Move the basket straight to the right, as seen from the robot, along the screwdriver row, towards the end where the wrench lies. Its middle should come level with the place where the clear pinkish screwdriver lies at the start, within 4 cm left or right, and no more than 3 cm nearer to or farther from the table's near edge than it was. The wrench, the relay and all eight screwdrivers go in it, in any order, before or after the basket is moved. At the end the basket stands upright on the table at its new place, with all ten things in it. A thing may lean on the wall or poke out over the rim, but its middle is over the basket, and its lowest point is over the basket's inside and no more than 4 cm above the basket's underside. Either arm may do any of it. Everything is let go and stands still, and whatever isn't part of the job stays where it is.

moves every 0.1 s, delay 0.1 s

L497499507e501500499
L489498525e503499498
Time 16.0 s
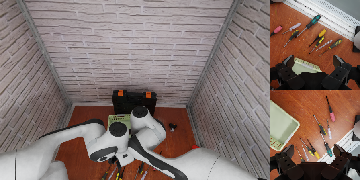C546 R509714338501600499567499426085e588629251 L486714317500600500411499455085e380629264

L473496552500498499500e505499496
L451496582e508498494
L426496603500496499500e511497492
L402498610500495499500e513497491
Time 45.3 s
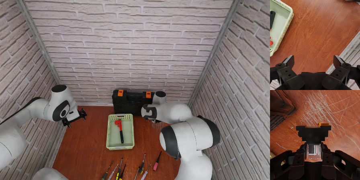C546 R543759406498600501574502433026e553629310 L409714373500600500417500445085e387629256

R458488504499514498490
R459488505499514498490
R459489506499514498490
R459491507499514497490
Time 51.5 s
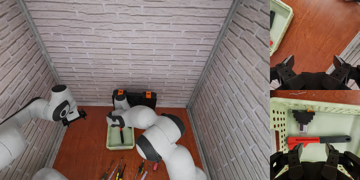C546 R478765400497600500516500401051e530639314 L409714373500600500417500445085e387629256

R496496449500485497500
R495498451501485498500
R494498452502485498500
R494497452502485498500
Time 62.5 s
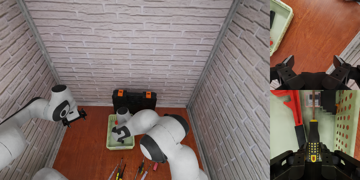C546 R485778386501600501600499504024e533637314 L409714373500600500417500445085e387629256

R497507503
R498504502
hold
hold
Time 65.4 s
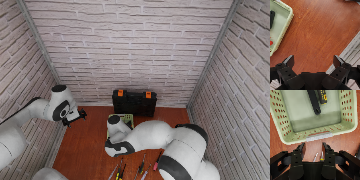C546 R474759352499600497599500483037e545625293 L409714373500600500417500445085e387629256

R490498458503509499500
R490498458504509499500
R489498458504509500500
R489498458504509500500
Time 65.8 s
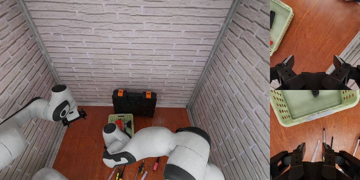C546 R470758339500600497597499475037e547624289 L409714373500600500417500445085e387629256

R489498459503509500500
R490503460503509500500
R489508461503509500500
R490520465503510500500
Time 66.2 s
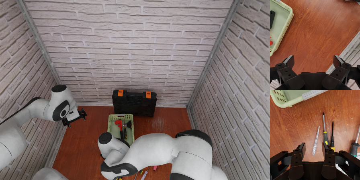C546 R466758326500600498595499467037e548623285 L409714373500600500417500445085e387629256

R491529470503510500500
R493540479502509500500
R493549486502509500500
R493553493501509499500
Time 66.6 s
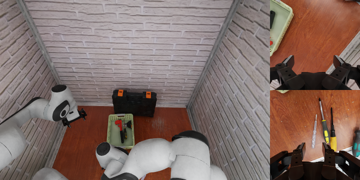C546 R464763316499600499591500459037e545624284 L409714373500600500417500445085e387629256

R493552497501508499500
R492546498501507499500
R492539500501505499500
R491531501501503500500
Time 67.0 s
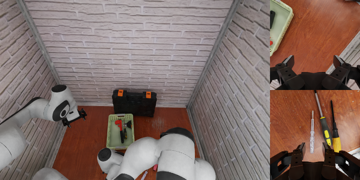C546 R465776314500600499588500453037e537627289 L409714373500600500417500445085e387629256

R490526503
R490522503
R491519503
R491518502
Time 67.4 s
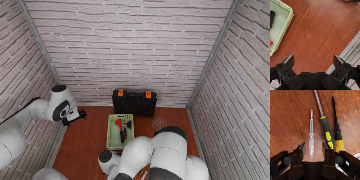C546 R465781314500600498588500452037e532629292 L409714373500600500417500445085e387629256

R491519502
R491519501
R491519501
R491517501
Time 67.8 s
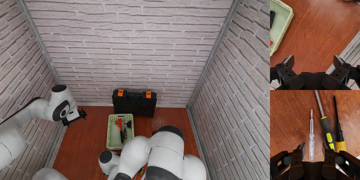C546 R465784314499600498588500452037e530630293 L409714373500600500417500445085e387629256

R491514502
R491512502
R492510502
R492510502
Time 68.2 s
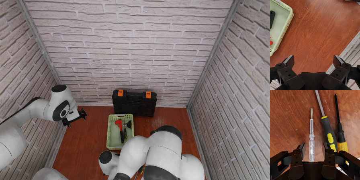C546 R465785314500600498588500452037e528631294 L409714373500600500417500445085e387629256

R492510502
R493510501
R495508500
R497505500
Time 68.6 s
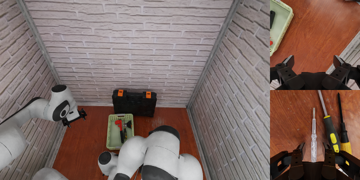C546 R463787314500600500587500451037e527632294 L409714373500600500417500445085e387629256

hold
R500498501
R501497501
R501497501
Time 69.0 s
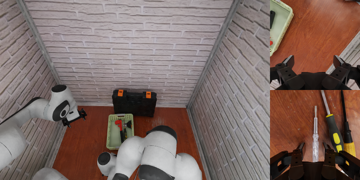C546 R462788314500600500587500451037e525634295 L409714373500600500417500445085e387629256

R501497500
R501497500
R501497500
R501497500
R501497500
R501497500
R501497500500500500463
R502497500500500500463
R502497499500500499463
R503498499500500499478
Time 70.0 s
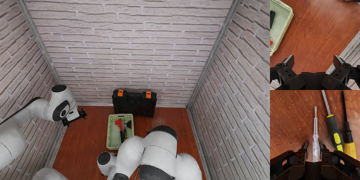C546 R462788315499600500587501451017e525633295 L409714373500600500417500445085e387629256

R503484500500500499487
R503469501500499500487
R502448507500495502487
R503431512500492505490
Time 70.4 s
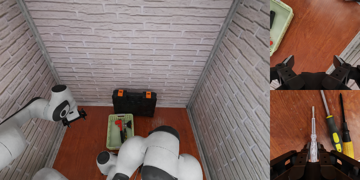C546 R462784315500600500587500452013e529631293 L409714373500600500417500445085e387629256

R505428523499489507490
R508432532499488507490
R509448537499488506490
R508464538499489506490
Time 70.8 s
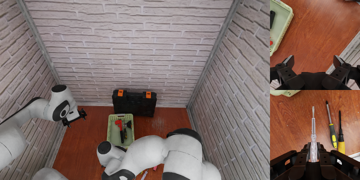C546 R462763323494600501592506460013e543624287 L409714373500600500417500445085e387629256

R505479539499490505490
R503489541499491505490
R500495543498491504490
R498497546498491505490
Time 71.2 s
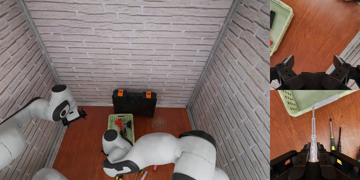C546 R465755335489599502595511470013e550623285 L409714373500600500417500445085e387629256

R495499548498491505490
R494502550498490505490
R493504550498490505490
R492506551498490504490
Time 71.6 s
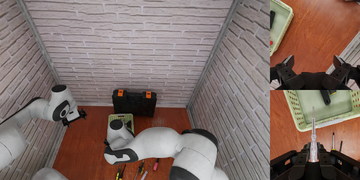C546 R466751348484599502596516478013e550623288 L409714373500600500417500445085e387629256

R492509551499491504490
R492512551499491505490
R491524545499491505490
R491535540499490505490
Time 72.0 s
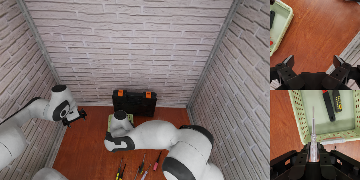C546 R467751362480598501597520486013e547625293 L409714373500600500417500445085e387629256

R491547529500490505490
R490556522501491506490
R490560514501491506490
R490557509501492505490
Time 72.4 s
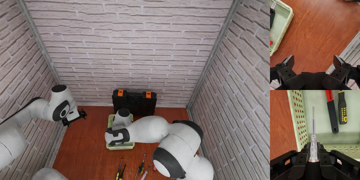C546 R467761369475597500597525496013e541628301 L409714373500600500417500445085e387629256

R490545507501494504490
R491537508501496504490
R491531508501497504490
R492527508501497503490
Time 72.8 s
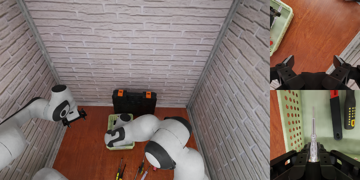C546 R467773370473596499596527502013e535633308 L409714373500600500417500445085e387629256

R493525507500498503490
R493522507500499503490
R493521507
R493520507
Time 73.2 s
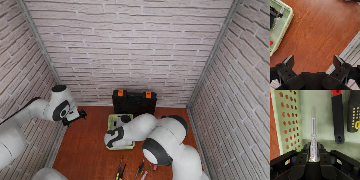C546 R466777370472596499596528503013e534635312 L409714373500600500417500445085e387629256

R494520506
R494520506
R494520506
R494517506
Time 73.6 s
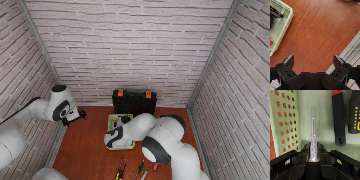C546 R466780370472596499596528504013e533637314 L409714373500600500417500445085e387629256

R494514507
R494512507
R495510506
R495510506
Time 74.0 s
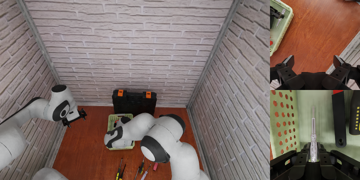C546 R466782370472596499596528504013e532638315 L409714373500600500417500445085e387629256

R495510505
R496510505
R497509504
R498505503
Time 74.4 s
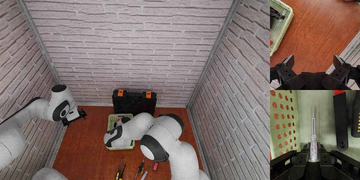C546 R465783371471596499595530504013e531639316 L409714373500600500417500445085e387629256

R499501501
R499498500
R500496499
R501497498
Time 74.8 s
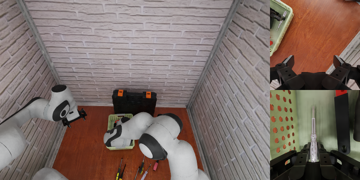C546 R465785372470595499595530504013e531640318 L409714373500600500417500445085e387629256

R501497498
R502497498
R502497498
R502497498
R502497498
R502497498
R502497498500500499514
R502498498500500499513
R502483497500500499513
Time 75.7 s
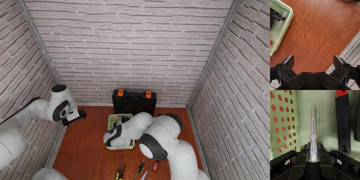C546 R464784372470595499595530504016e531640317 L409714373500600500417500445085e387629256

R502469496500500499506
R503448490499502497523
R505433485498504495523
R508430472498506493523
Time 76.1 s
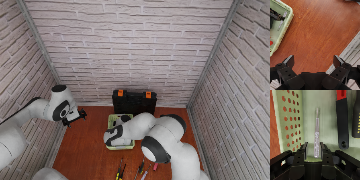C546 R464776372470595499595530504032e534636312 L409714373500600500417500445085e387629256

R511433462499507493511
R514451455499507493500
R516467452499506493500
R517484452499505493500
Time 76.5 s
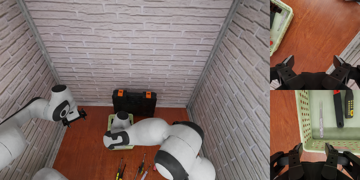C546 R465757362475597499597525498049e543626297 L409714373500600500417500445085e387629256

R517494454499505493500
R516500455499505493500
R514503454500505494500
R513503454500505494500
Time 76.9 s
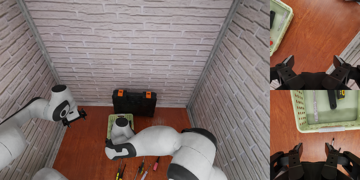C546 R468754348479598498598520493049e550623287 L409714373500600500417500445085e387629256

R513502453500506494500
R512501454501506495500
R512501454501505495500
R512501454502505495500
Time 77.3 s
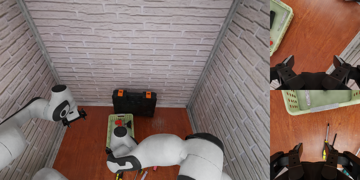C546 R471755333484599498598516488049e555622281 L409714373500600500417500445085e387629256

R512501455502505495500
R512501455502505495500
R511500455502505495500
R511504456501505494500
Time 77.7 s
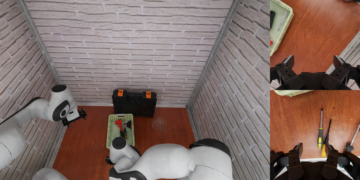C546 R474757319488599498598512484049e559621275 L409714373500600500417500445085e387629256

R511508457501505494500
R510518462501505495500
R508527467501506495500
R505536475502506495500
